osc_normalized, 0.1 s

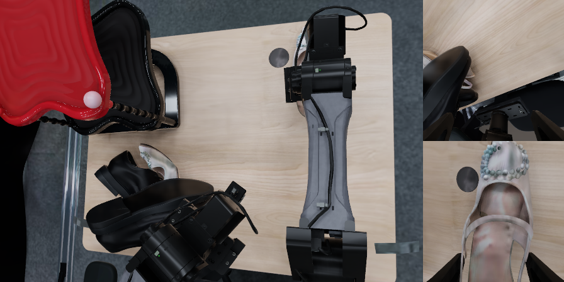R 494 -137 98, 22 22 -95, 7 -97 -21, 72. L 189 50 180, 3 17 -99, -57 -81 -15, 91. Camera 300 -199 867, 9 34 -94, 3 -94 -34

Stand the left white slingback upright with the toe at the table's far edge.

[-0.002, 0.001, -0.007, -0.001, 0.006, 0.001, 0.31, -0.001, 0.027, 0.006, 0.054, -0.016, -0.099, -1.00]
